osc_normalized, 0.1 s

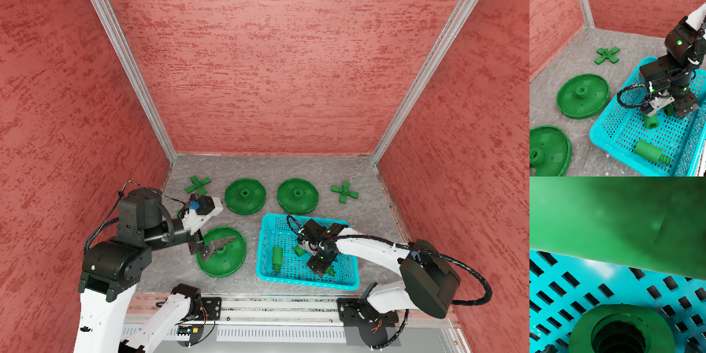R 150 -163 22, -3 -3 -100, 75 -67 0, 77. L 137 156 400, 45 -80 -41, -89 -43 -14, 97. Camera -110 55 878, 63 0 -77, 0 -100 0

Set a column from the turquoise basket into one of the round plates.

[0.000, 0.001, 0.003, 0.003, 0.004, 0.000, -0.57, 0.000, 0.000, 0.000, 0.000, 0.000, 0.000, -1.00]
